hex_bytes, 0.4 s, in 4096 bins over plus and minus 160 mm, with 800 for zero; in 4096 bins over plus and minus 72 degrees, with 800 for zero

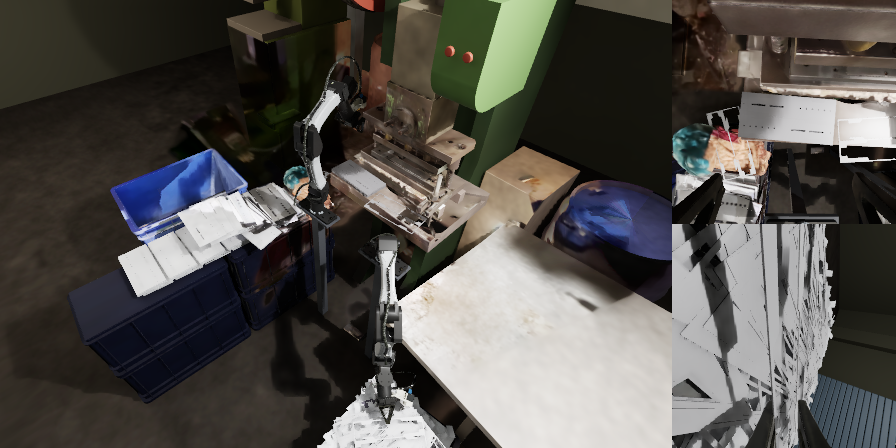R 199 1537 449, 8 52 -85, 4 -85 -52, 17. L 78 852 1452, 34 88 33, 71 -1 -70, 93. Camera 1170, 0 71 70, 100 0 0

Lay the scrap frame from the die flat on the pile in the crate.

7F87DF86099D81A82EACD800800800800800800000
